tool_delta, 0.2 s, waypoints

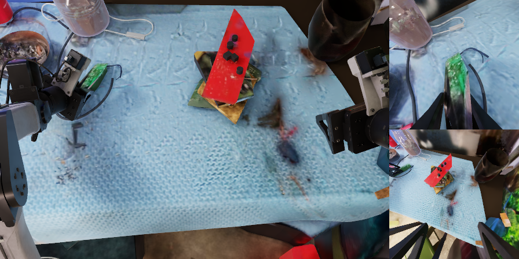R 268 594 324, -24 72 65, 94 1 34, 91. L -249 829 506, 35 65 68, 84 10 -54, 41. Camera 847, 2 90 44, 100 -2 0

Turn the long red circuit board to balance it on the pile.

R521487534501502496490 L500500500500500500459
